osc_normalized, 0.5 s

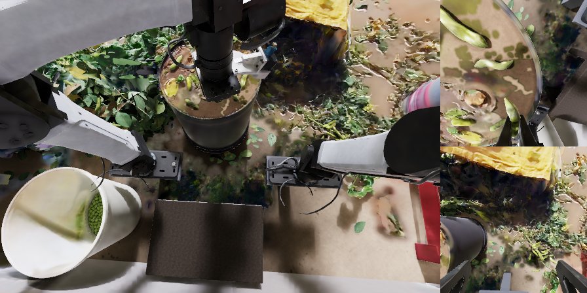R 281 -270 495, 46 2 -89, 2 -100 -2, 95. L 133 19 369, -1 1 -100, -94 -35 1, 9. Camera -87 -9 745, 27 4 -96, 5 -100 -3

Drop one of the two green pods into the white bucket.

[0.000, 0.000, 0.000, 0.000, 0.000, 0.000, -1.00, 0.019, 0.037, 0.003, 0.002, 0.000, 0.033, 0.85]
